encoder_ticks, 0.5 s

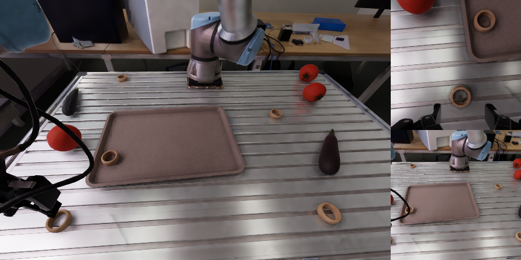R joints 47 -59 88 -119 -90 -37, 572 -352 62, -1 1 -100, 9 100 1, 64. Camera 690 -90 369, -69 6 -72, 6 100 3
2584,1373,3053,693,1020,1624,64

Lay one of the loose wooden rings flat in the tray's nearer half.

2583,1424,3099,589,1020,1624,64
